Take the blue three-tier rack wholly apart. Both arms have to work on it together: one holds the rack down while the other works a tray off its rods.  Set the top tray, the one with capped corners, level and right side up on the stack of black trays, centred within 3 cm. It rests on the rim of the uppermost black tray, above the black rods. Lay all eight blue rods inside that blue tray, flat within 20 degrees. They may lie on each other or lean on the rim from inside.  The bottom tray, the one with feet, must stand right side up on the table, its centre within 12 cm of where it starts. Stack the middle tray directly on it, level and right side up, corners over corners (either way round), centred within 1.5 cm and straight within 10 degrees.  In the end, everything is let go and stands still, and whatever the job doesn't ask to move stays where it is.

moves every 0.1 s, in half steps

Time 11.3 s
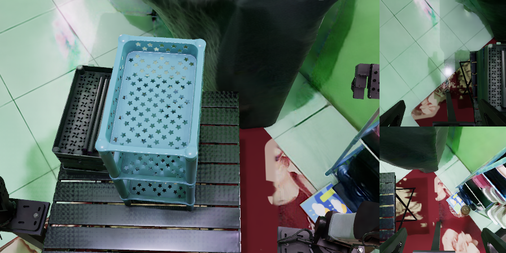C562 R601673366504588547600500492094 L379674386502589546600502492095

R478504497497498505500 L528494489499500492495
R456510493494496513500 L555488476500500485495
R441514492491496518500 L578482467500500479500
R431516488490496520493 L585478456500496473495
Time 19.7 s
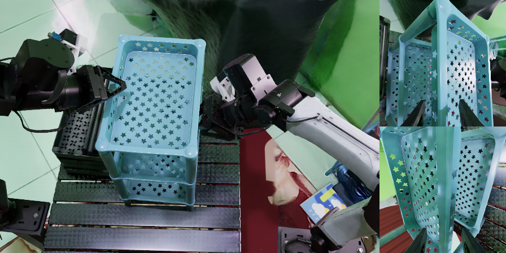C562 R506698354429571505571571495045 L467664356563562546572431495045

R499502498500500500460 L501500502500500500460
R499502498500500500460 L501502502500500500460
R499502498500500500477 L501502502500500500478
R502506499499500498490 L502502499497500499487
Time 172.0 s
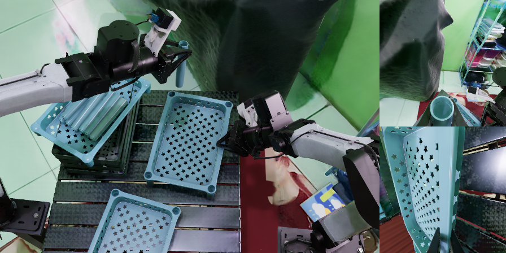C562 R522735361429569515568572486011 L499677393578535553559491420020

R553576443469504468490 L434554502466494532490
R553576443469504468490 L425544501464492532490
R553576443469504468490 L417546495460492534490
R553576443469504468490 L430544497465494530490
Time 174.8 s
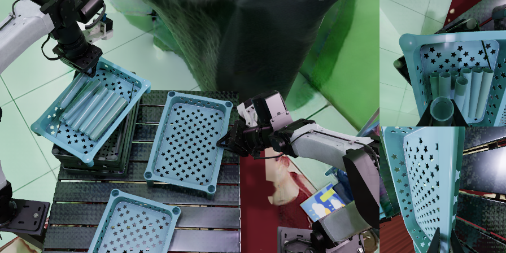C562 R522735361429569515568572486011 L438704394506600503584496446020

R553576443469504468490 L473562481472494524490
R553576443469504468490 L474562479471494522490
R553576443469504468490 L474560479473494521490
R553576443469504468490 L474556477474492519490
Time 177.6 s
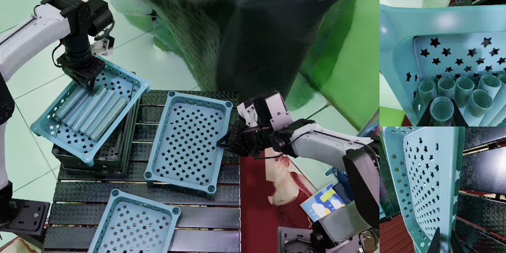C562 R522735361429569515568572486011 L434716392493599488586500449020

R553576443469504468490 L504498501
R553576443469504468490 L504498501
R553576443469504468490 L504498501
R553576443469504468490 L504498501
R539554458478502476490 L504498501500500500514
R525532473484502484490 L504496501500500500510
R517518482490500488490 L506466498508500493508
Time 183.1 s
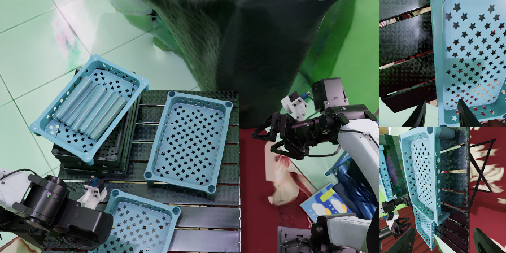C562 R547717355431571513569571486074 L446733297511599496595488472042

L501504502
hold
hold
hold
L498520501
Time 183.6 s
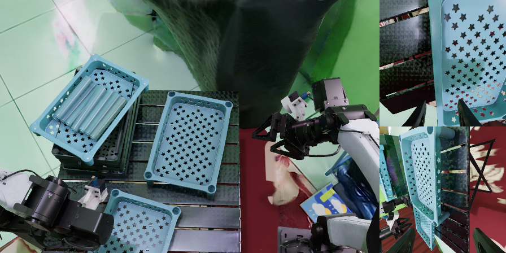C562 R547717355431571513569571486074 L447733297512599496595488472042

L498536501500498500500
L498536501
L504532499
L511524496
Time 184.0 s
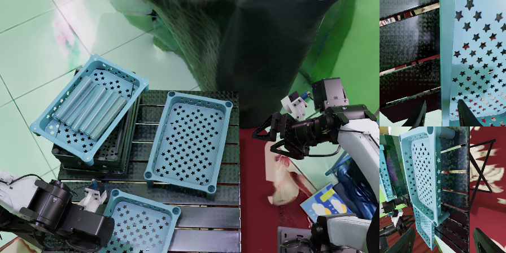C562 R547717355431571513569571486074 L445739298510599497596490473042

L510524497
L510522497
L508516498
L510514497
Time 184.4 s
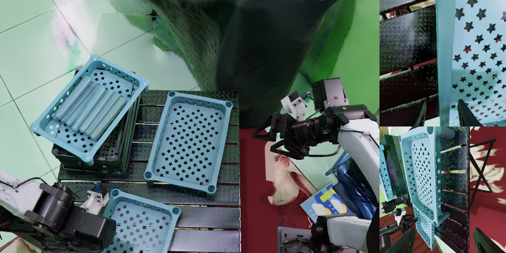C562 R547717355431571513569571486074 L446742298511599497596489473042

L508514498
L506516498
L504516499
L504510499
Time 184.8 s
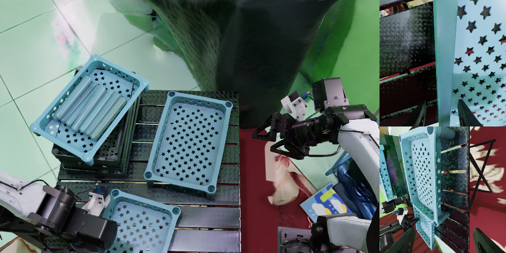C562 R547716355431571513569571486074 L446745298511599497596488473042

L506506498
L506502498
L502500499
hold
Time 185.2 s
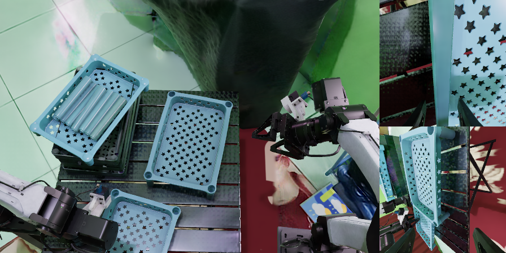C562 R547716355431571513569571486074 L447746298512599497595488473042

hold
hold
L500502500500500500460
L500502500500500500460
L502502499500500500480
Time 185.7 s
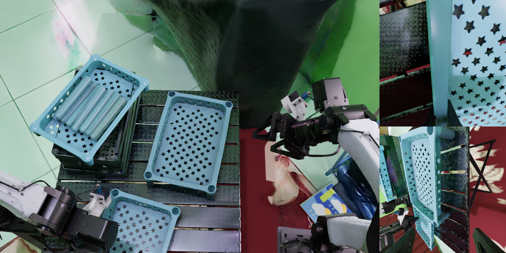C562 R547717355431571513570570486074 L447746298512599497595488473011

L499502498500500500490
L499502498500500500490
L500502500500500500490
L500484500
L499466498
L501448497
L503432497
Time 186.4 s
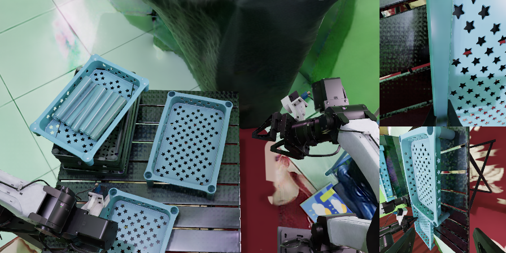C562 R547717355431571513570570486074 L446744298510599497596490473011

L511418503
L513412506
L519394526
L522378543499498498490
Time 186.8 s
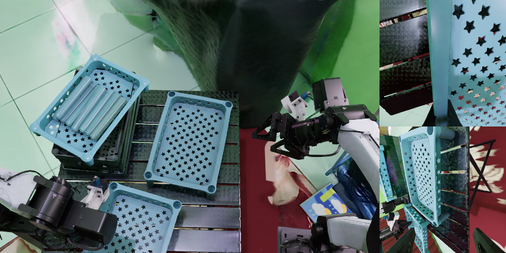C562 R547717355431571513570570486074 L448733298511599497596488473011

L530376566
L528384575
L522418577501504504490
L522450575500508506490
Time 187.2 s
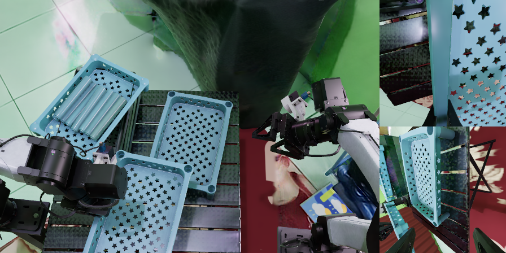C562 R547717355431571513570570486074 L456715312515599499597486479011

L519474565498508507490
L526482567497508505490
L536480568496508499490
L546480571497508497490
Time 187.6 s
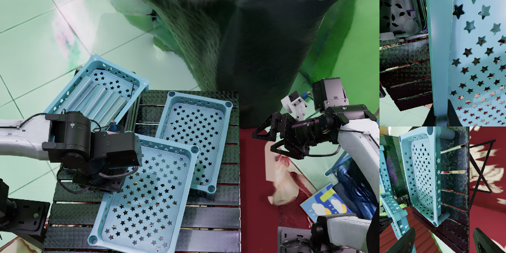C562 R547717355431571513570570486074 L460714324510600500597491479011

L534484548496510495490
L534484548496510495490
L539482555496508495490
L549480575498504492490
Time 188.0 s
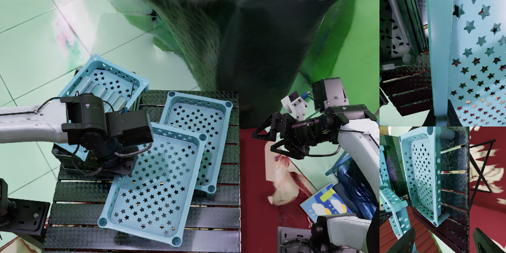C562 R547717355431571513570570486074 L465714333508600499597492479011

L539484555498504492490
L535486552498506494490
L541484556498506492490
L551482574498504492490
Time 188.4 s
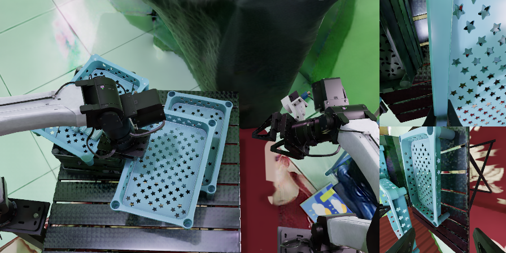C562 R547717355431571513570570486074 L470713343509600499597491479011

L536486560498504494490
L533490557498504494490
L533494557497506497490
L543496570496504495490
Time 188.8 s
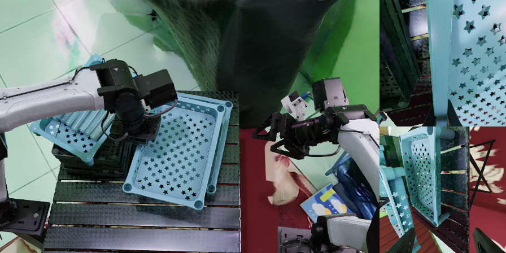C562 R547717355431571513570570486074 L476714353509600499597491479011

L543512576498502494490
L535522564496504495490
L528524550496504495490
L527514540498504492490
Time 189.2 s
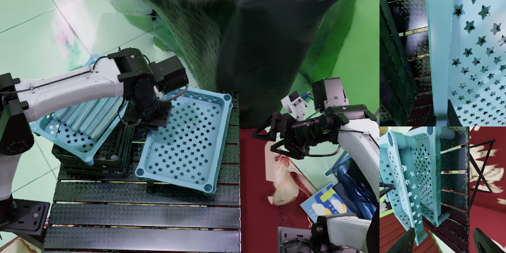C562 R547717355431571513570570486074 L480720363507600499598493480011

L524512528499504492490
L521512519499502490490
L519512515501502489490
L514516512499500492490
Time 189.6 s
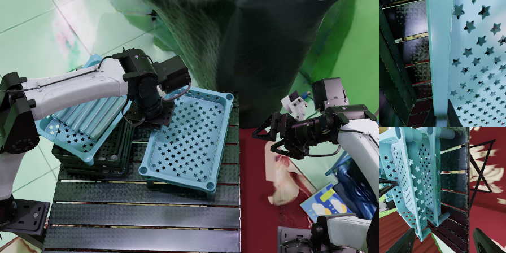C562 R547717355431571513570570486074 L481723365508600499598492479011

L509518510498500494490
L512516511498500494490
L512516511498500494490
L509518510498500494490
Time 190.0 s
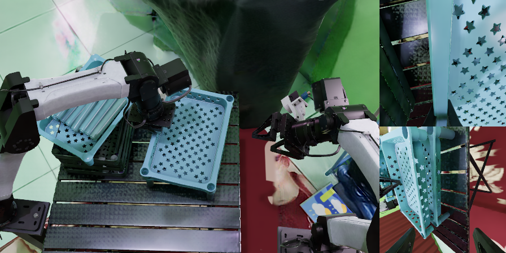C562 R547717355431571513570570486074 L482725365509600500597492479011

L507516508498500494490
L507510508498500494490
L509502510498500492490
L509498510498500492490
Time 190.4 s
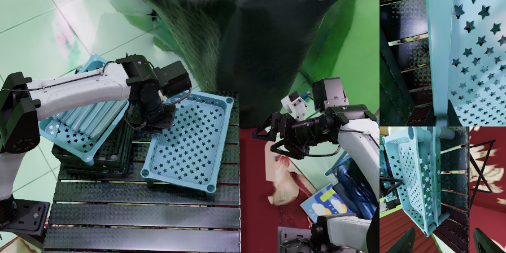C562 R547717355431571513570570486074 L482727365509600499597491479011

L507498508498500494490
L504498507
L504498505
L505498503
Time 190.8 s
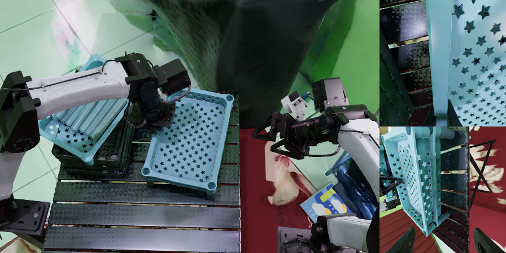C562 R547717355431571513570570486074 L482727366510599499597490480011

L504498501
hold
hold
hold
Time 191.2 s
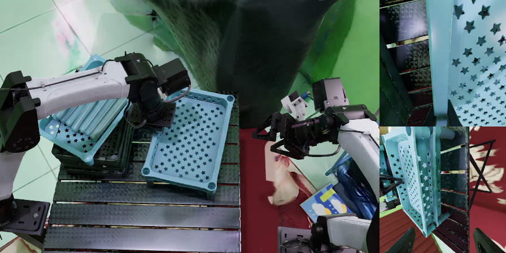C562 R547717355431571513570570486074 L483727366511599499597489479011

hold
L502506512
L503512522
L502516520
L504516513
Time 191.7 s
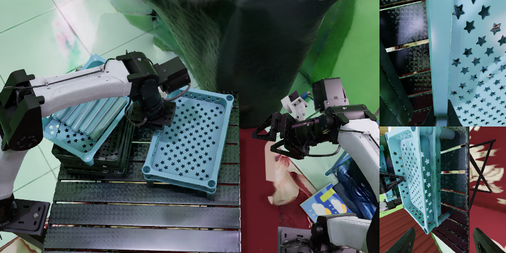C562 R547717355431571513570570486074 L483729368511599497597489480011

L504508507502500499524
L501504502502500499524
L498504501501500502518
L497504499
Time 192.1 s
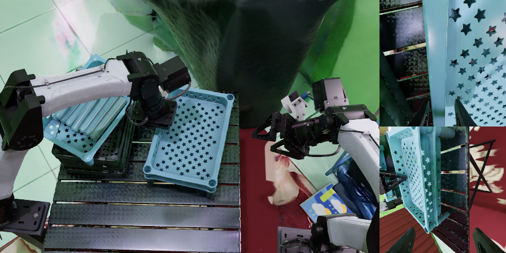C562 R547717355431571513570570486074 L484729369512599498597488480034

L491472499501500502508
L485438499501500502508
L465408490501500502512
L443390478499500504508
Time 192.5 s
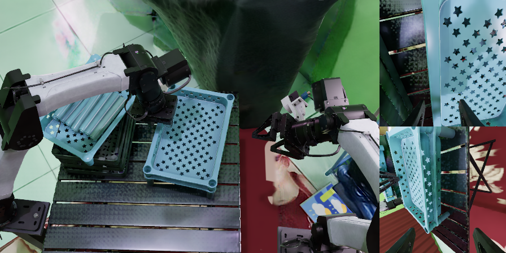C562 R547717355431571513570570486074 L483722369513599499597487480047

L412380461497500505511
L399364453501500502508
L421392462
L445436472
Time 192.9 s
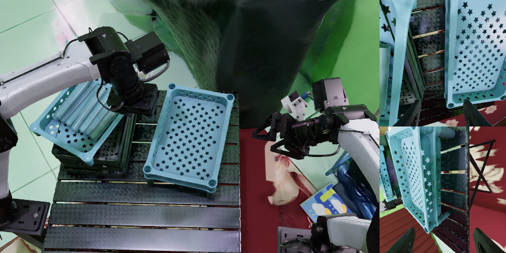C562 R547717355431571513570570486074 L473705365515599500597485480056

L467484481496502508500
L479506488497500509500
L485504492498500507500
L492502496
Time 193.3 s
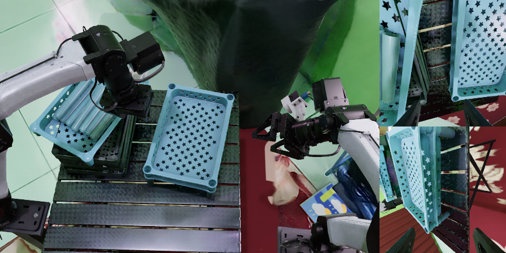C562 R547717355431571513570570486074 L470704363511599498597488480056

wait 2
L501496502
L501496502
L503496501
L503496501
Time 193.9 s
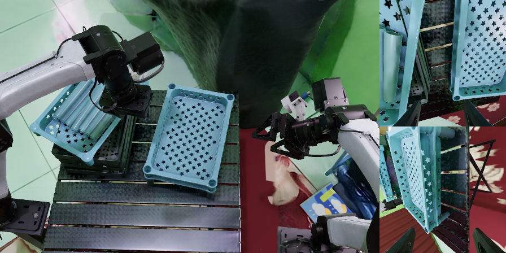C562 R547717355431571513570570486074 L469704363511599498597489480056

L503496501
L503496501
L503496501
L503496501
L503496501
hold
L503496501
hold
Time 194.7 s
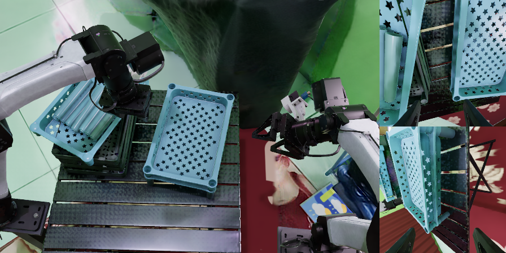C562 R547717355431571513570570486074 L469704363511599498597489480056

hold
hold
hold
hold
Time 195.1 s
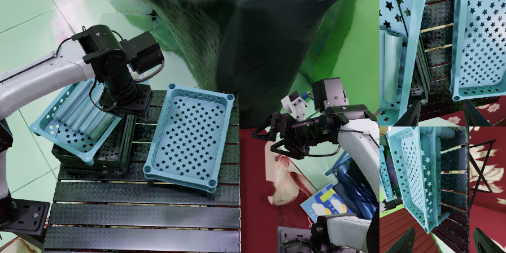C562 R547717355431571513570570486074 L470704363511599499597489480056

hold
hold
hold
hold
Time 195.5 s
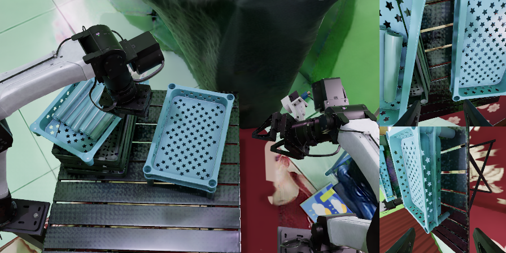C562 R547717355431571513570570486074 L470704363511599499597489480056

hold
hold
hold
hold
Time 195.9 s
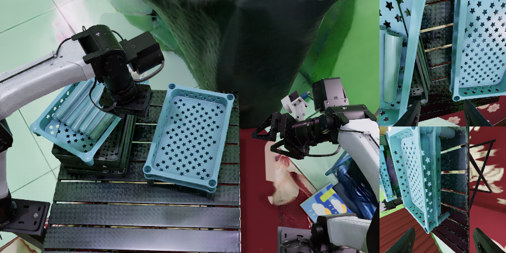C562 R547717355431571513570570486074 L470704363511599499597489480056

done
